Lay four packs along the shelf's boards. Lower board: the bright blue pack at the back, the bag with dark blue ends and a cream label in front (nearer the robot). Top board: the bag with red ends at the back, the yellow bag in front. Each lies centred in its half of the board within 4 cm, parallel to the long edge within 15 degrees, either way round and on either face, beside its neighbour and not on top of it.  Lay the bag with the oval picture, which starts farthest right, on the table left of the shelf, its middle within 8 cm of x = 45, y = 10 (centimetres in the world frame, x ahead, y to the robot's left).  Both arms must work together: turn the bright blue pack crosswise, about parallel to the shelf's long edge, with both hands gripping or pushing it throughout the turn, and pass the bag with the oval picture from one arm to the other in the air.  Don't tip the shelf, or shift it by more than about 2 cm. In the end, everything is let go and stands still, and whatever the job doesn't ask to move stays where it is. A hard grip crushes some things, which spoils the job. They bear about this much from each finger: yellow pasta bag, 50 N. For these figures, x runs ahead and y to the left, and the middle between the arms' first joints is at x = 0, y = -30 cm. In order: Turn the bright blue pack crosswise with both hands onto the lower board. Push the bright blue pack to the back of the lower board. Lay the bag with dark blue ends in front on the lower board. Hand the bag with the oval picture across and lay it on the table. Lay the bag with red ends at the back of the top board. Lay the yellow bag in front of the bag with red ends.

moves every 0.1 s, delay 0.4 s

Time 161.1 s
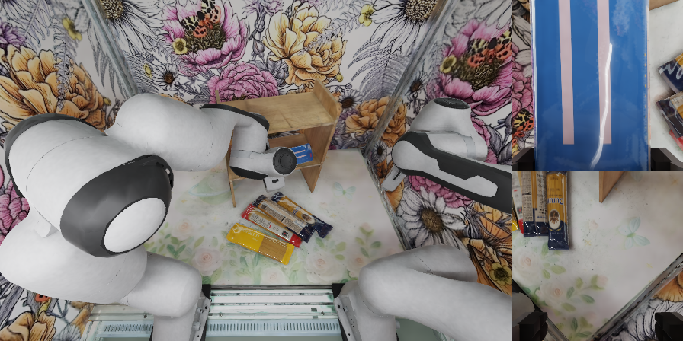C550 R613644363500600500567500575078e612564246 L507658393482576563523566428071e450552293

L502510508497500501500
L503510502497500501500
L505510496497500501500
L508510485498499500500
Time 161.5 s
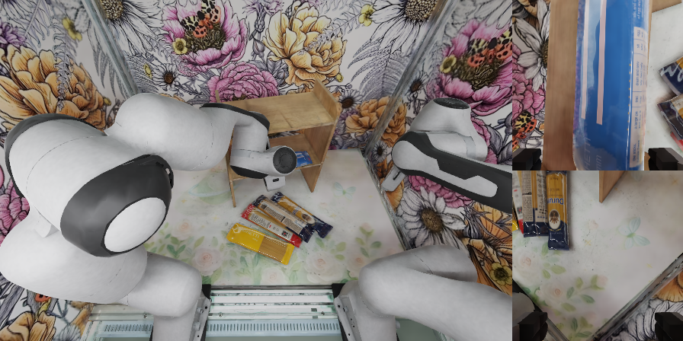C550 R613644363500600500567500575078e612564246 L507657393483575563523566428077e450552293

L511510474499499499500
L514511470503494493500
L514512469506489487500
L511511477512483479500
L510511485516478474500
L509510490518477471500
L507510493513482478500
L508512495513480477500
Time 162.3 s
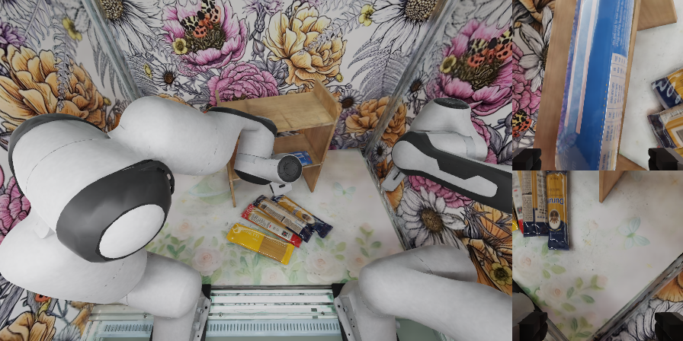C550 R613644363500600500567500575078e612564246 L512658389486575565531566432077e451552293

L510513497515478475500
L513516499518475470500
L517519498519474468500
L519520499519474467500
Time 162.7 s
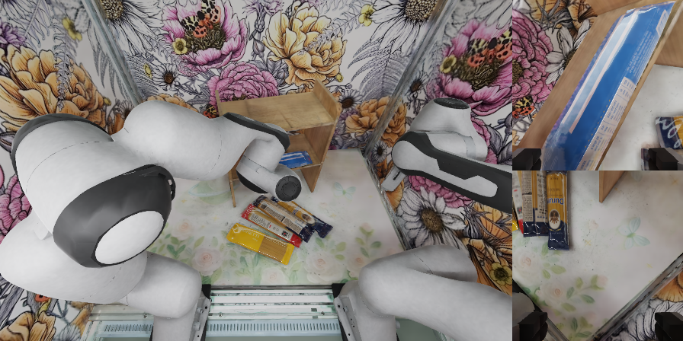C550 R613644363500600500567500575078e612564246 L516659386492565575562562453077e451552292

L520519500518475469500
L521518502517476471500
L519517503514480476500
L517518503512483480500
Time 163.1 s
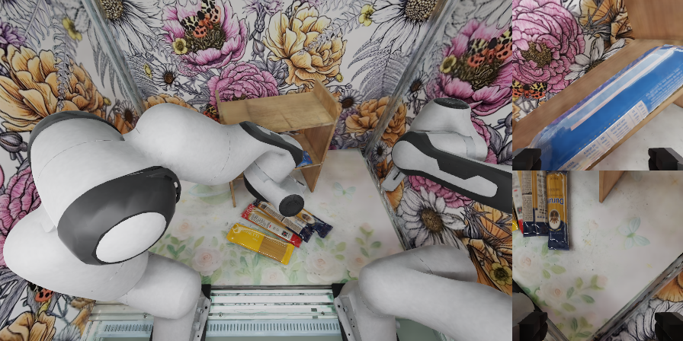C550 R613644363500600500567500575078e612564246 L518659386491551586590542485077e454553294

L512517503508488486500
L509516502505491491500
L506515501502494496500
L504513500501496500500
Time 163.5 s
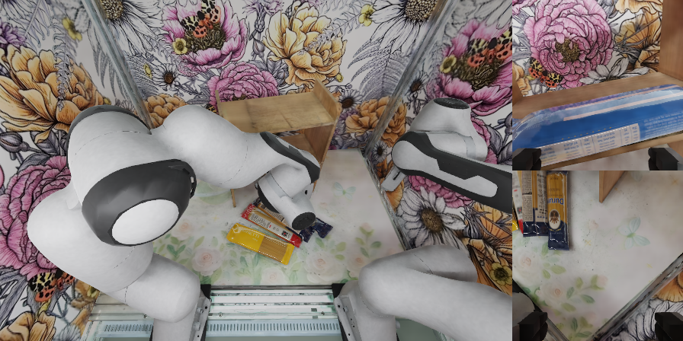C550 R613644363500600500567500575078e612564246 L522660386484538591599511512077e458555300

L503512499
L503512498
L503513497
L503513497
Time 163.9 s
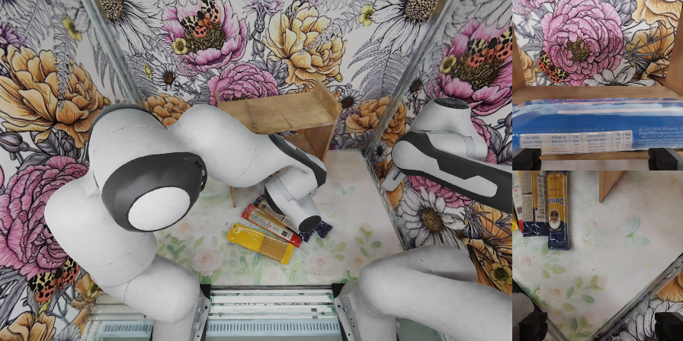C550 R613644363500600500567500575078e612564246 L524661387481534592598498521077e460557305

L503513497
L502511498
L502509498
L501507499
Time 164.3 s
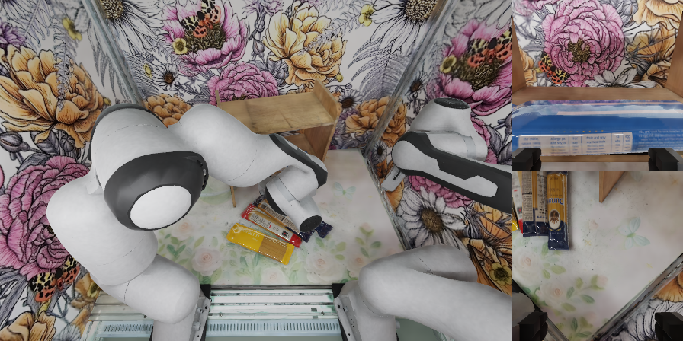C550 R613644363500600500567500575078e612564246 L524661387480534592598498521077e461557305

L501505499
L500503500
hold
hold
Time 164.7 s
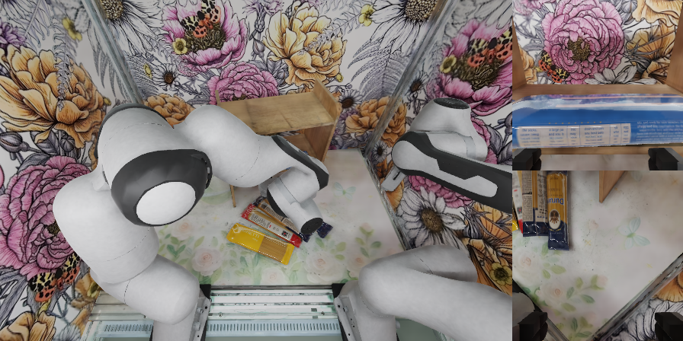C550 R613644363500600500567500575078e612564246 L525663386480533592598499522077e462558307

hold
L499501499
L499501499
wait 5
L499501505
L499501511
L499501519
L500501526
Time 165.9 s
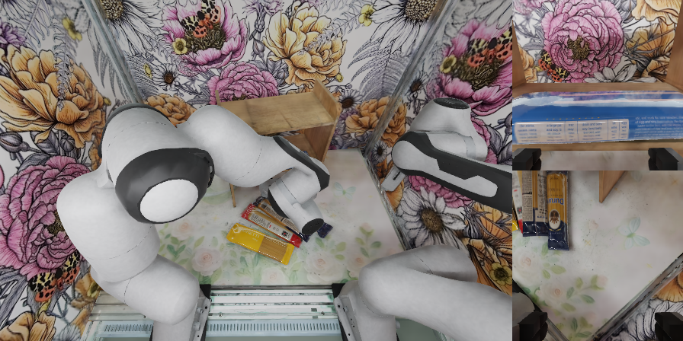C550 R613643363500600500567500575078e612564246 L525664386479533592598500522077e462558308

L500501531
L500501535
L499501538501504501500
L496501541501504502500
L494502542501504502500
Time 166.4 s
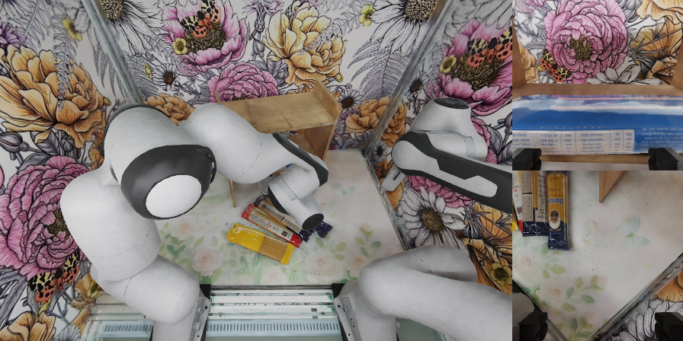C550 R613643363500600500567500575078e612564246 L525664390477534591597499525077e463559310

L493502543500503501500
L494502543500504501500
L494501542501504501500
L494501542501504502500
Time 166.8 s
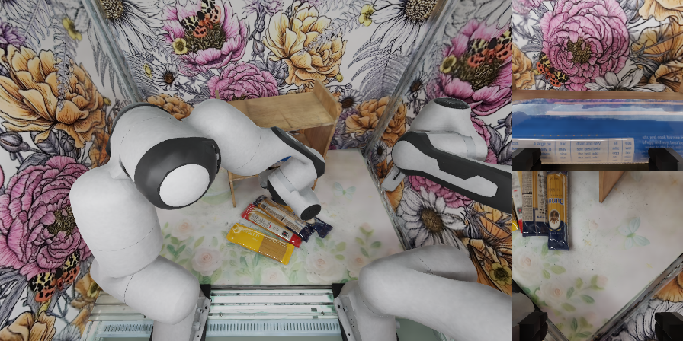C550 R613643363500600500567500575078e612564246 L524664398476532592597499525077e463561314

L494501541501504502500
L496501534500504502500
L497501528499504501500
L499500519499504501500
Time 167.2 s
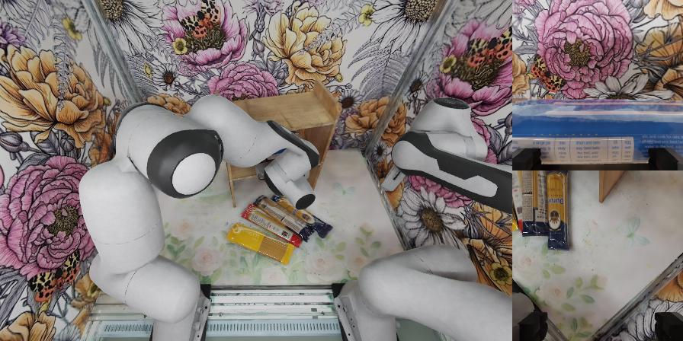C550 R613643363500600500567500575078e612564246 L522664409476529593597499526077e463563319

L500499513499504501500
L502499504498505501500
L503498498498505501500
L506497485496505501500
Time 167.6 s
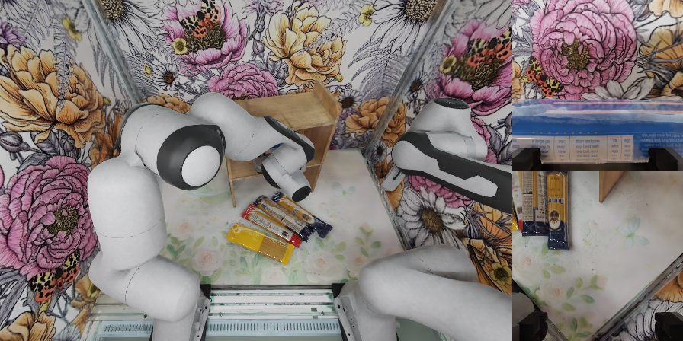C550 R613643363500600500567500575078e612564246 L519664418475527593597499526077e463565323

L508495471495504501500
L511493452493504500500
L512489436492503500500
L510485430492503500500
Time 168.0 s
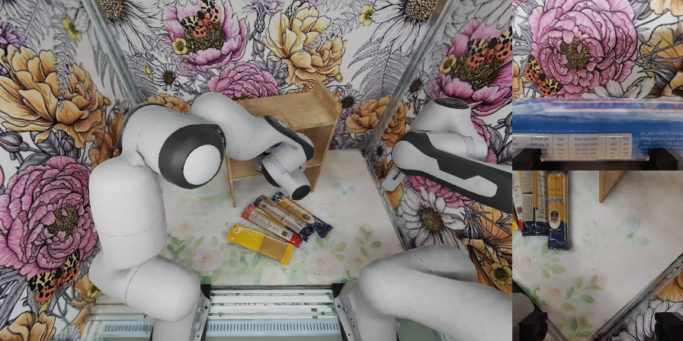C550 R613643363500600500567500575078e612564246 L520665419476528593597498526077e463566324

L507485429492504500500
L502484439494504501500
L497485451495503501500
L494487465496503501500
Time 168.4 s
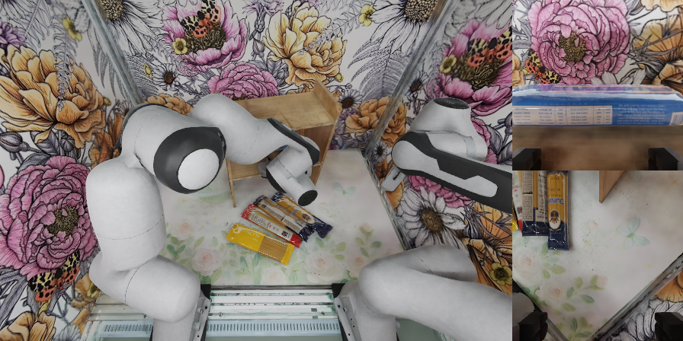C550 R613643363500600500567500575078e612564246 L524666411476532592597498525077e464565322

L493489475497502501500
L492491484497502501500
L492492489498502501500
L492492492498503501500
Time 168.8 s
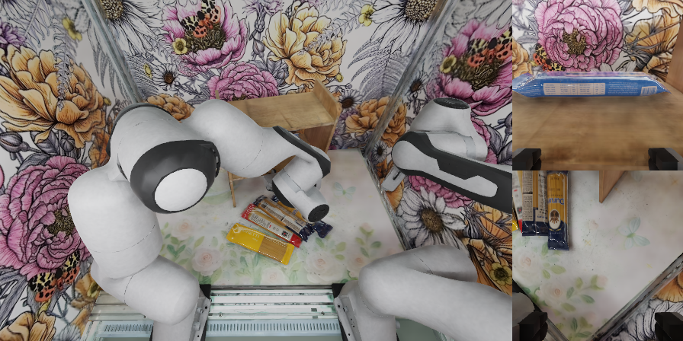C550 R613643363500600500567500575078e612564246 L529664393478538590597499524077e463560312

L492492493499503501500
L492492493499503501500
L492491493499503501500
L492491493499503501500
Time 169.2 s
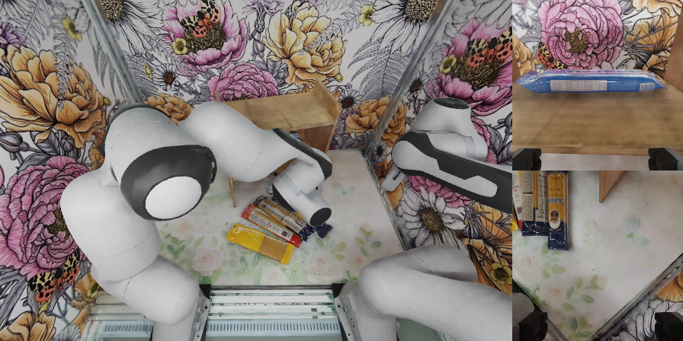C550 R613643363500600500567500575078e612564246 L529663389478540589597499525077e463559309

L492491493499503501500
L492491494
L492491494
L492491495
L492491497
L493492497
L494492498
L494492498
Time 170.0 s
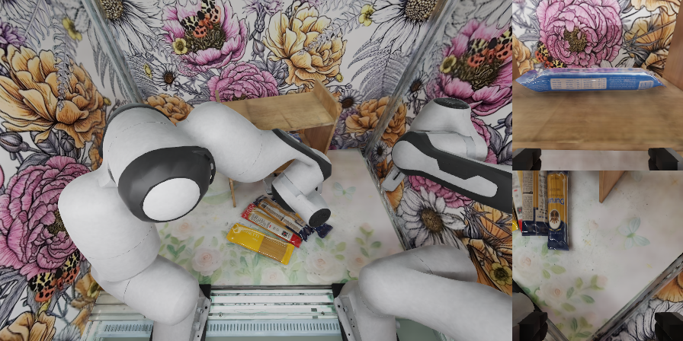C550 R613643363500600500567500575078e612564246 L529663388479541589597499523077e462558308

L494492498
L494492498
L494492498
L494492498
L494493499
L495494499
L497497499
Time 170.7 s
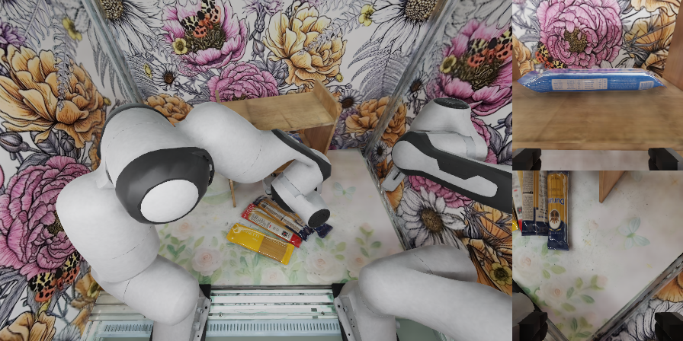C550 R613643363500600500567500575078e612564246 L529663387479541589597499523077e462558308

hold
hold
hold
hold
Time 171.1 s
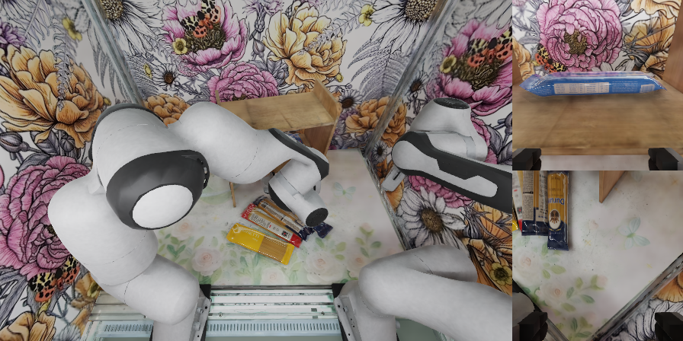C550 R613643363500600500567500575078e612564246 L527661387480541589598500522077e461557305

hold
hold
L500502500499499500500e501501502
L499505500497498500500e502501503
L497509498495496500500e503502505
